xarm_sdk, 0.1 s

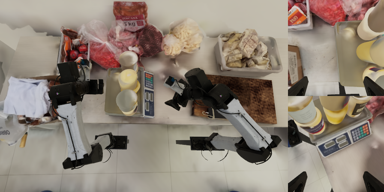R 231 -38 295, 19 59 -79, 90 -43 -11, 95. L 275 349 319, 48 -1 -88, -3 -100 -1, 95. Camera 16 89 954, 30 1 -95, 1 -100 -1
right.set_servo_cartesian([230.8, -37.6, 294.6, -172.2, -37.3, 59.8])
right.set_gripper_position(850)
left.set_servo_cartesian([275.0, 349.3, 319.2, -179.6, -28.8, -2.1])
left.set_gripper_position(850)

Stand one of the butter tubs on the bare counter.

right.set_servo_cartesian([217.3, 41.7, 304.2, -171.0, -43.8, 75.6])
